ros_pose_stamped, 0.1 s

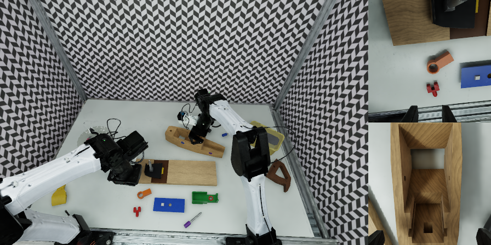R 435 -96 92, 9 24 -97, 94 -34 0, 94. L 177 145 136, 7 -5 -100, -8 -100 5, 26. Camera -110 -51 817, 65 2 -76, 4 -100 1
right_pose: {position: {x: 0.4351, y: -0.0961, z: 0.0917}, orientation: {x: -0.811, y: -0.571, z: -0.106, w: 0.072}}
right_gripper: {position: 0.0943}
left_pose: {position: {x: 0.1766, y: 0.1451, z: 0.1364}, orientation: {x: 0.998, y: -0.040, z: 0.034, w: 0.025}}
left_gripper: {position: 0.0258}

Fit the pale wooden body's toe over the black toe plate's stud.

right_pose: {position: {x: 0.4340, y: -0.0928, z: 0.0710}, orientation: {x: -0.812, y: -0.569, z: -0.104, w: 0.072}}
left_pose: {position: {x: 0.1767, y: 0.1452, z: 0.1364}, orientation: {x: 0.998, y: -0.040, z: 0.034, w: 0.025}}
left_gripper: {position: 0.0261}
